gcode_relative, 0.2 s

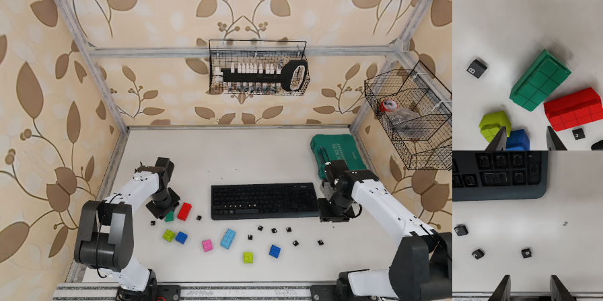R 220 -284 103, -1 1 -100, -1 -100 -1, 36. L 262 275 63, -2 0 -100, 72 -70 -2, 36. Camera -123 52 905, 63 1 -78, 0 -100 -1

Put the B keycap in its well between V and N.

T1 G91 G1 X0.0 Y0.0 Z0.0 A0.0 B0.0 C0.0 S36.4
T2 G91 G1 X-1.8 Y15.8 Z-2.5 A-0.2 B0.0 C8.1 S35.6
